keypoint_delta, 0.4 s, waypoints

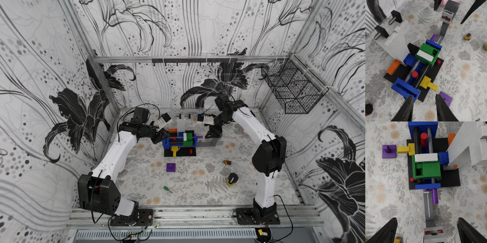R 132 699 518, -52 85 6, 6 -3 100, 83. L -91 658 465, 62 70 36, 51 -1 -86, 29. Camera 895, 0 77 64, 100 1 0

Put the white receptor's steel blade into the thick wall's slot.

R572479475503509526517501512 L500500500502500496498500504
